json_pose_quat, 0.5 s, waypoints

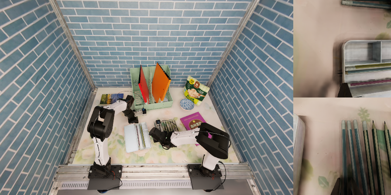R 245 -33 14, 61 12 -78, 19 -98 0, 14. L 328 123 39, -9 -42 -90, -96 -20 19, 0. Camera -123 64 885, 64 -2 -77, -1 -100 1
{"right": {"position": [0.245, -0.033, 0.014], "rotation": [0.033, -0.941, -0.089, -0.326], "gripper": 0.014}, "left": {"position": [0.328, 0.123, 0.039], "rotation": [0.199, 0.767, -0.602, 0.097], "gripper": 0.000}}

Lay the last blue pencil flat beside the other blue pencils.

{"right": {"position": [0.247, -0.029, 0.043], "rotation": [0.059, -0.933, -0.079, -0.346], "gripper": 0.010}, "left": {"position": [0.326, 0.127, 0.033], "rotation": [0.183, 0.770, -0.606, 0.082]}}
